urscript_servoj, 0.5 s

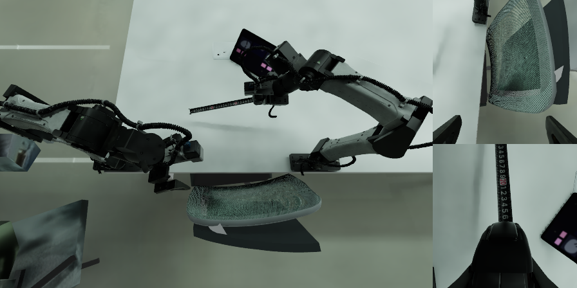R joints 50 77 74 -65 0 -45, 193 -170 209, 24 29 -92, 96 4 27, 43. L joints -108 75 88 -63 -4 -21, -92 81 311, -13 -64 -76, -98 -2 18, 93. Camera -205 2 856, 32 0 -95, 0 -100 0
servoj([0.8779, 1.3471, 1.2994, -1.1327, -0.0011, -0.7780]) # right
rq_move(138) # right
servoj([-1.8902, 1.3073, 1.5336, -1.0948, -0.0774, -0.3708]) # left
rq_move(2) # left

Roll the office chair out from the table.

servoj([0.9453, 1.3255, 1.3101, -1.2239, -0.1053, -0.6751]) # right
rq_move(255) # right
servoj([-2.0592, 1.4736, 1.6564, -1.0386, -0.2055, -0.4907]) # left
rq_move(0) # left
